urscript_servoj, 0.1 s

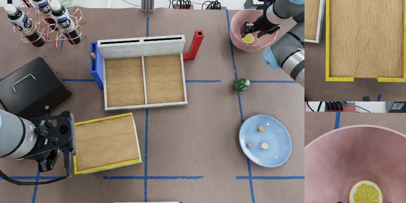R joints 63 -48 47 -51 119 42, 793 -469 59, 24 -1 -97, -1 -100 0, 70. L joints -28 -110 -136 -67 -108 8, 288 237 229, 0 0 -100, -98 -20 0, 1. Camera 229 -12 786, 33 -2 -95, -1 -100 2
servoj([1.1061, -0.8419, 0.8155, -0.8985, 2.0714, 0.7340]) # right
rq_move(51) # right
servoj([-0.4826, -1.9188, -2.3799, -1.1713, -1.8866, 0.1410]) # left
rq_move(252) # left

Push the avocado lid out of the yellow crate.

servoj([1.1657, -0.8839, 1.0078, -1.1267, 2.1788, 0.7178]) # right
rq_move(61) # right
rq_move(254) # left
